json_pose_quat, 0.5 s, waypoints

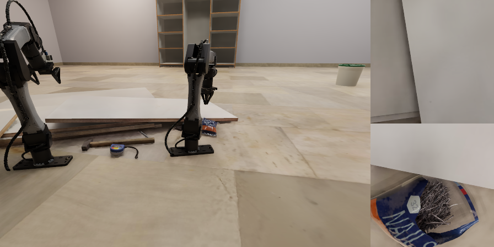R 280 -447 152, -1 4 -100, 40 -91 -4, 9. L 272 354 296, 45 0 -89, 1 -100 1, 93. Camera -738 -174 430, 92 -14 -36, -15 -99 -1
{"right": {"position": [0.280, -0.447, 0.152], "rotation": [0.022, -0.978, -0.206, 0.002], "gripper": 0.009}, "left": {"position": [0.272, 0.354, 0.296], "rotation": [0.004, 0.973, 0.007, 0.230], "gripper": 0.093}}

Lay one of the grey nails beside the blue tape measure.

{"right": {"position": [0.269, -0.452, 0.130], "rotation": [0.023, -0.974, -0.224, 0.024], "gripper": 0.008}}
